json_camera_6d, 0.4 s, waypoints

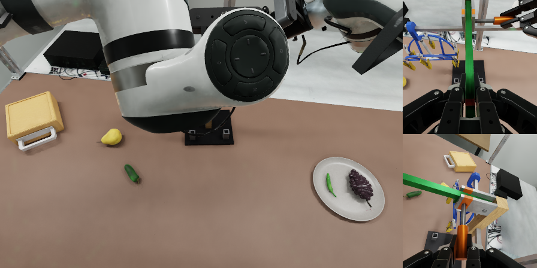R 117 -248 605, -71 15 69, -4 -98 18, 17. L 38 -139 512, 0 -22 97, 100 -1 -1, 13. Camera 839, 0 -57 -82
{"right": {"position": [0.117, -0.248, 0.605], "rotation": [-0.702, -0.101, -0.705, -0.035, -0.984, 0.176], "gripper": 0.017}, "left": {"position": [0.038, -0.139, 0.512], "rotation": [-0.011, -0.974, -0.225, 1.000, -0.010, -0.007], "gripper": 0.013}}

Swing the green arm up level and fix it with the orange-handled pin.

{"right": {"position": [0.106, -0.249, 0.605], "rotation": [-0.703, -0.108, -0.703, -0.019, -0.985, 0.171], "gripper": 0.000}, "left": {"position": [0.036, -0.136, 0.512], "rotation": [-0.010, -0.972, -0.234, 1.000, -0.012, 0.006], "gripper": 0.000}}
